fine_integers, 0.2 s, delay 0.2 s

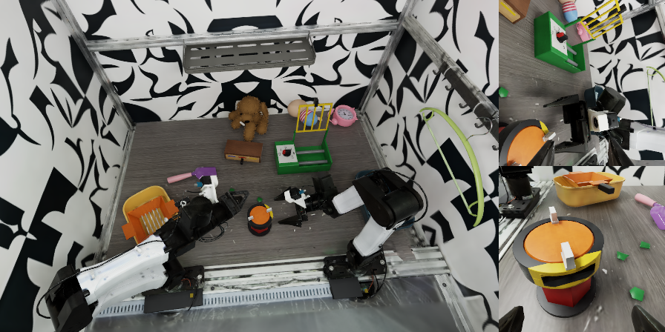R 198 -72 73, -3 96 -29, 100 3 0, 85. L 192 59 213, 62 -73 -29, -11 -44 89, 41. Camera -181 50 940, 56 -3 -83, -8 -100 -2
19808,-7231,7310,-13950,-14367,-10389,8533,19157,5920,21315,19025,3107,7384,4086

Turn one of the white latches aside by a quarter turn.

19338,-11606,10625,-15794,-13286,-9739,7677,17923,5093,19874,21570,-1190,6245,3538
